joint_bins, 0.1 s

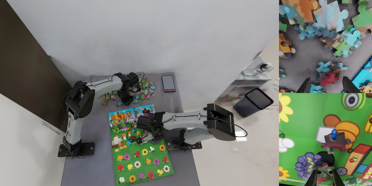R joints 73 74 35 -51 0 -42, 51 -142 18, 0 0 -100, 91 42 0, 25. L joints -46 122 92 -60 0 14, 286 22 23, 1 0 -100, -86 -52 -1, 51. Camera -163 -49 876, 51 -2 -86, -5 -100 -1

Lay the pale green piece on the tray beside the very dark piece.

128 128 128 128 128 128 58 128 128 128 128 128 128 145
